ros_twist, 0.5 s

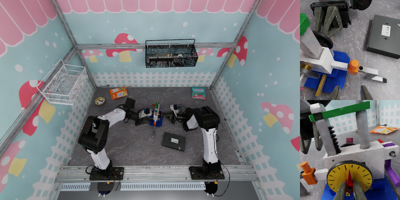R 378 -65 68, 16 99 0, 97 -16 -18, 12. L 311 54 100, 0 -83 -56, -100 -1 2, 28. Camera -125 46 876, 63 -1 -78, -1 -100 0

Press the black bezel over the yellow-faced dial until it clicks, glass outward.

right_twist: {linear: {x: 0.002, y: -0.074, z: 0.062}, angular: {x: 0.00, y: 0.00, z: -0.02}}
right_gripper: {position: 0.018}
left_twist: {linear: {x: 0.000, y: 0.000, z: 0.000}, angular: {x: 0.00, y: 0.00, z: 0.00}}
left_gripper: {position: 0.028}
